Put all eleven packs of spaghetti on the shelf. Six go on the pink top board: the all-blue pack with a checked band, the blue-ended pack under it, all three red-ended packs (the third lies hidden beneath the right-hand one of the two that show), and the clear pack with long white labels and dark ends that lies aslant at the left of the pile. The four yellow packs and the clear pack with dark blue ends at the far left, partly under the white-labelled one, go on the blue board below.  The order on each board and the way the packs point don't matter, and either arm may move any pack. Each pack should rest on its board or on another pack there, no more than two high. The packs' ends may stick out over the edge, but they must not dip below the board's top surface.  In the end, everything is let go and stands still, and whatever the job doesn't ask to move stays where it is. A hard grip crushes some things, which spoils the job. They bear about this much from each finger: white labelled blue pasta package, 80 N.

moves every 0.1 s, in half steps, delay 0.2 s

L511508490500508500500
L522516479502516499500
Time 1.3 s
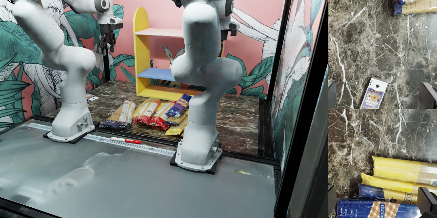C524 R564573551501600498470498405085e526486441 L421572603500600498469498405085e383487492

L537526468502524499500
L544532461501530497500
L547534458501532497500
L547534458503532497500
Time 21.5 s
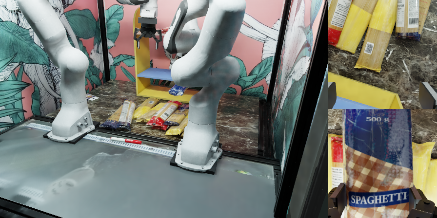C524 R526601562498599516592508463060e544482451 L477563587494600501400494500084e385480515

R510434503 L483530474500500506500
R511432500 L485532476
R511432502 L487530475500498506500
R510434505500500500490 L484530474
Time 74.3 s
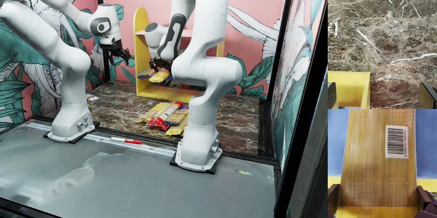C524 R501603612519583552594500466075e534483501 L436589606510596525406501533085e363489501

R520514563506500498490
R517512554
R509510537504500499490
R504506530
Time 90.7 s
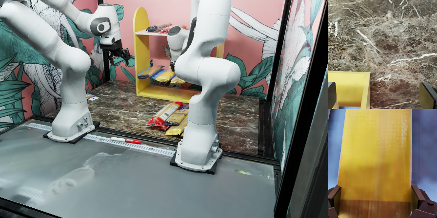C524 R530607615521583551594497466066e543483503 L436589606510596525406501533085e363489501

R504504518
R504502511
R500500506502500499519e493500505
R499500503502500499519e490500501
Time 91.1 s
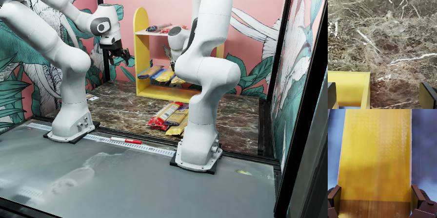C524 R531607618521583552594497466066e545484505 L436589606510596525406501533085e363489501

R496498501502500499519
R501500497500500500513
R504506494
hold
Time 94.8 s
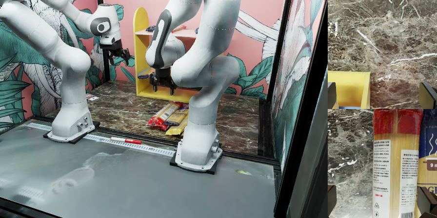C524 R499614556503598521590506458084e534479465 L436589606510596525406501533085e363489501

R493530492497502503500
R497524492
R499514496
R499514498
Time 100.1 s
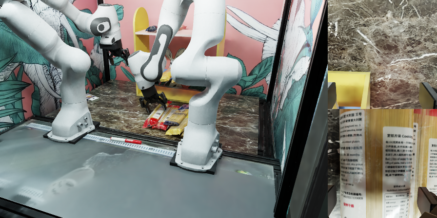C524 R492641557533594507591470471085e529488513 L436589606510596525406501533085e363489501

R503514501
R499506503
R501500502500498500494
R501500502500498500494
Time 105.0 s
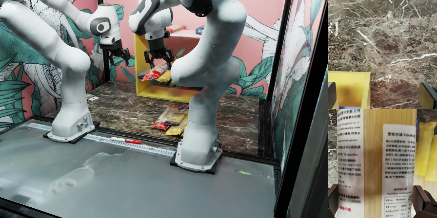C524 R497579550518598512594487468073e533488436 L436589606510596524406501533085e362489502

R505430496501500508490
R507432495503500508490
R505430496503500508490
R507432495501500508490
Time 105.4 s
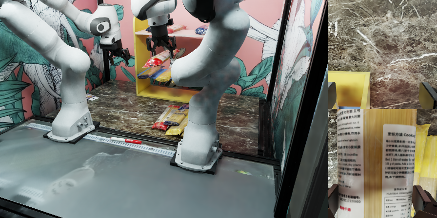C524 R499564549513598513594492466073e537491430 L436589606510596525406501533085e362489502

R508432497501500508490
R509430501501502508490 L510506492498500501500e491500512
R510432505502502506490 L518510485e495498515
R511432507502500506490 L521510482
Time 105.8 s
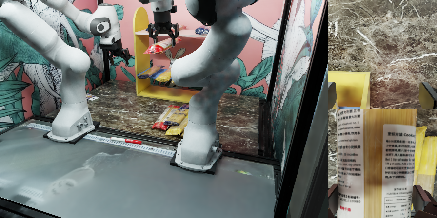C524 R500550548508599515594497465073e539493427 L436589606510596524406501533085e362489502

R517438524502500506490 L527516476499500503500
R521444537502500506490 L539522467
R516466533 L538518474
R516480539501500502490 L536516475498498501500
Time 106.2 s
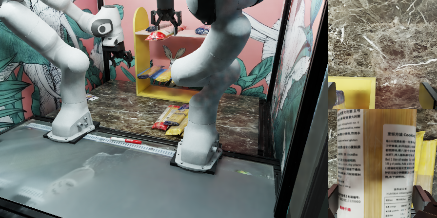C524 R503537551505598517594502465073e539493428 L441591601509597523406500533085e361489504

R519484548503500501490 L538520470497498503500
R526484569505500502490 L554526455
R527492571 L557528457497500503500
R523500566 L548524462
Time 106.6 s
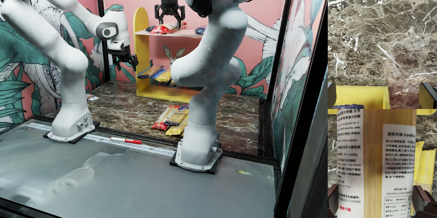C524 R507532560504598519593503464073e538489434 L449595594507597522406499533085e365486508

R523498566504500499490 L550524461497498503500
R525496570e487480549 L553526458
R524500568 L554526460497500503500
R524500568502500499490 L552526461
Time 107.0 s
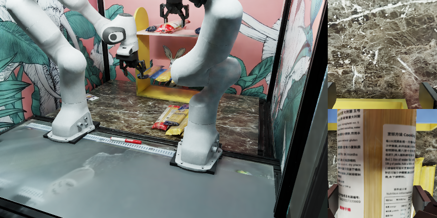C524 R513532573504598520593504464073e537484444 L460601585505598521405498532085e372483513

R525498570 L551526459496500501500
R523498566504498501490 L551526459497498503500
R523498566 L551526459
R526500567504500499490 L554524460497500503500
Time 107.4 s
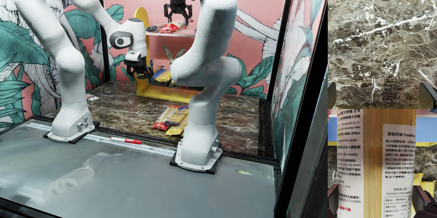C524 R518532587505597522593503464073e535481455 L470606576503598519406497533085e382480519

R526500567 L552526456
R525498570 L551526459497498503500
R526498567503500501490 L551526459497498503500
R525498570 L551526459
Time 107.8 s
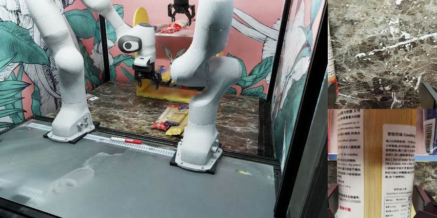C524 R523533600505597523593503464073e535479466 L480611568501598518406495532085e393479523

R523500566504500499490 L551526459496500501500
R524500568 L549532459497500503500
R526498567504500499490 L548538462
R526500567 L540550469497500503500
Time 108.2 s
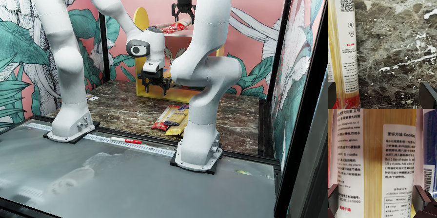C524 R528533613506597525593504464073e535478478 L490616559499599516406494532085e405479527

R526500567504498499490 L530558477
R523504566 L516554490
R524508564 L509542497
R514506540 L503518501
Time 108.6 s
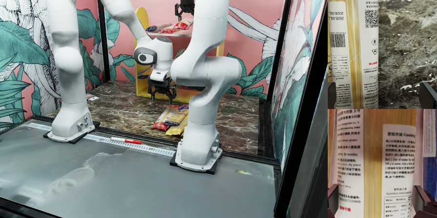C524 R533533626506596527594504465073e536479489 L497626553497599514406492532085e417482531

R510510528 L503506501
R509514525502500499490
R509514525
R509518525
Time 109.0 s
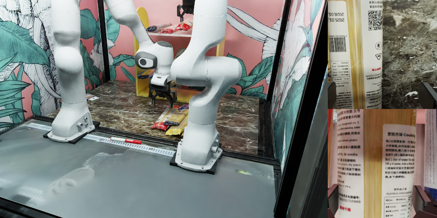C524 R536535634506596527594504465073e537481497 L498630553497599515406493532085e421484533

R506514517
R506514517
R508514516
R507510514
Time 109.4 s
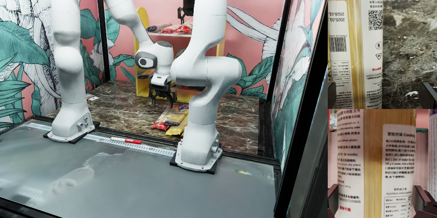C524 R537539637506596527593504465073e537482500 L498630553497599515406493532085e421484533

R504508511
R504510511
R505514513
R505510513
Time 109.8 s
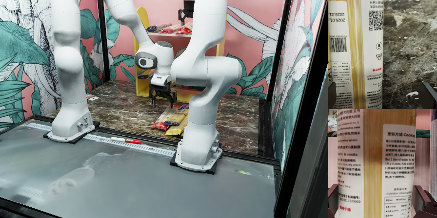C524 R538541639506596527593504465073e537483502 L498630553497599515406493532085e422484534

R503506509502500499514
R502502506502500499512
R503500503502500499512
R503502501500500500506
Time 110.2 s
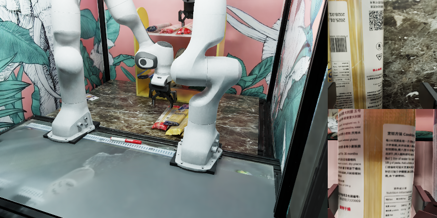C524 R538542640506596528594504465076e538483503 L498630553497599515406493532085e422484534

R503508501
R501506502
hold
hold
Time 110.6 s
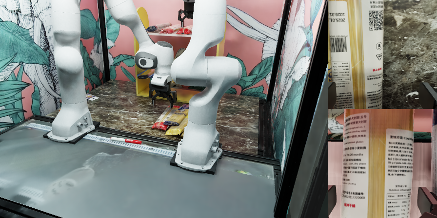C524 R538542641507596528593504465085e538483503 L498630553497599515406493532085e422484534

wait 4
R498484494 L502514499
R496468489 L504528501
R490450472 L504542501
R485446463 L503544503
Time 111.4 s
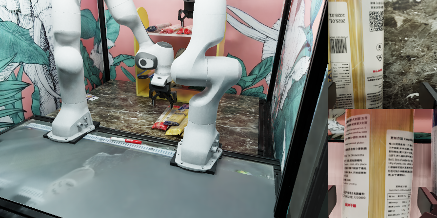C524 R538540640507596528594504465085e537483502 L498632553497599514406493532085e423484534

R489468474 L501524502
R486488467 L503514501
R481502452 L501514502
R472494432 L487514505
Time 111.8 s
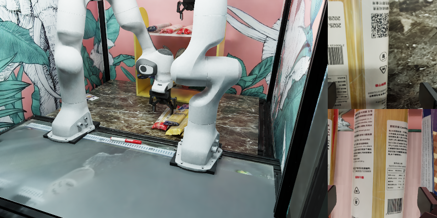C524 R536531634507596528594504465085e537481496 L499639553497599514406493532085e430488537

R471490430 L474510509
R477498436 L458502515
R479502440 L457498515
R476498436 L456498513
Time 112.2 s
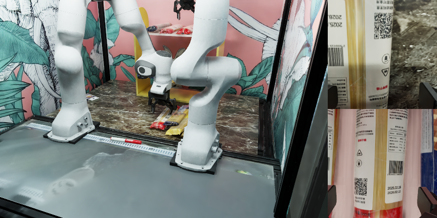C524 R531529621507596528594504465085e536479484 L496641554497599514406493532085e430488538

R472496433 L456502513
R481502433 L456502513
R487504433 L456502513
R502510434498504501500 L465490510
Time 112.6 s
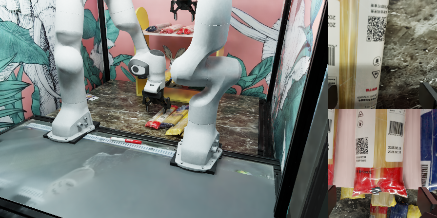C524 R526529608506596528594504465085e535478471 L489640556498599514406493532085e426486538

R511514435 L475480507
R526522442496504501500 L500474500504502505500
R539526448494504502500 L520474491505506509500
R549528457494504502500 L541480484507510513500
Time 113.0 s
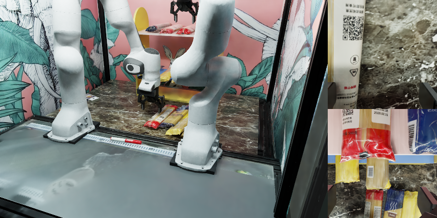C524 R527531594507596527593504463085e535480459 L483638558497599515406492532085e422484537

R551528463494504502500 L547484483505512515500
R549530464496504501500 L540492488505510515500
R549530464496504501500 L535494490504508511500
R551526465496504501500 L515496495502504506500
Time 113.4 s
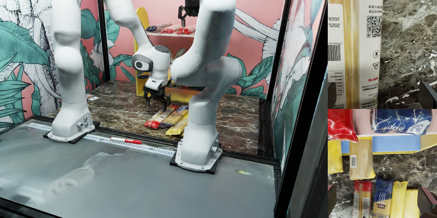C524 R537536585506597522592504460085e536482451 L491634556490598519409483539085e423484534

R553528464494504500500
R553528464494504500500 L494500502
R548526466496504499500
R531516479
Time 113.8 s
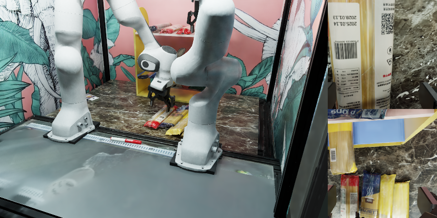C524 R547542578505598518590503457085e537483446 L494634554486597521411479541085e426485534

R524512483497502499500
R523512486
R529514481498504501500
R523510486
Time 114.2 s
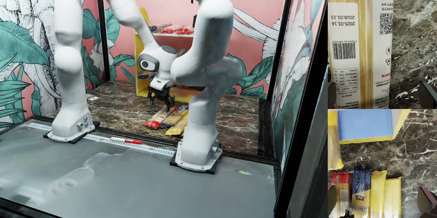C524 R554546573505599516589503455085e536484443 L494634555486597521411479541085e425485534

R516508490
R513506493
R514506493497502499500
R514506491
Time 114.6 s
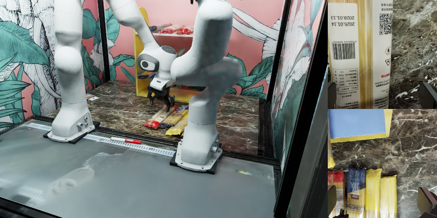C524 R558548570504599515589503454085e536485442 L494634555486597521411479541085e425485534

R512506492
R513506493
R509504495
R506502498
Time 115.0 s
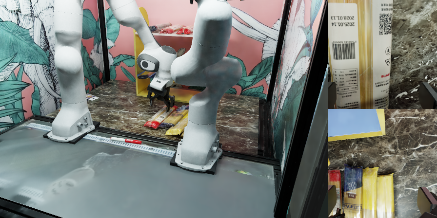C524 R560549569504599514588503453085e536485441 L494634555486597521411479541085e425485534

hold
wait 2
L504500501497500492500
L506502500495500485500
L507510502490502476500
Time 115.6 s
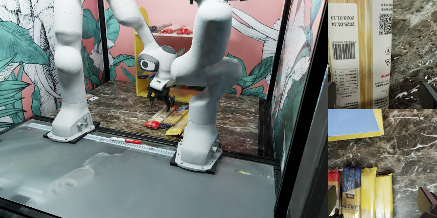C524 R561549568504599514588503453085e536486441 L494634554487597521411480541085e425485534

L505516502488502472500
L505528502491502482500
L501538502495502493500
L508536499
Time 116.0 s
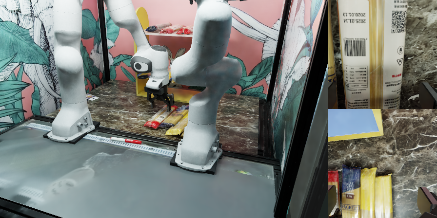C524 R561549568505599514588502453085e536486441 L495636555504599514409497542085e424485536

L507526502
L492510507
L482502510
L471500514
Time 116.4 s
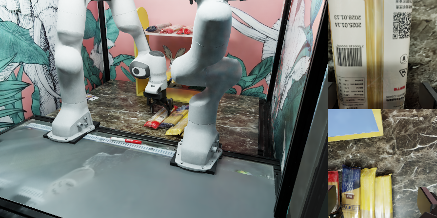C524 R561549568505599514588502453085e536486441 L495642555505599512410499543085e429488539

L464500517
L467498516
L473494514
L486484507501500504500
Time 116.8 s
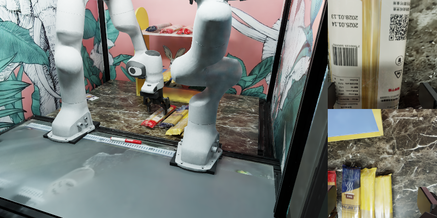C524 R561549568505599514588502453085e536486441 L491641557506599513410500543085e427487539

L496474501505500507500
L509470495508500516500
L514474493511500526500
L517482494511500526500
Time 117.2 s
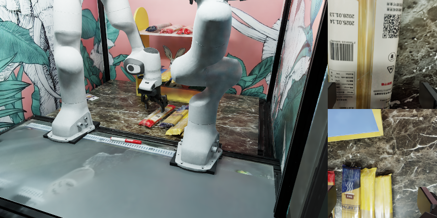C524 R561549568505599514588502453085e536486441 L488637558502599515410496543085e423485537

L517486494509500520500
L506498498503498509500
hold
hold
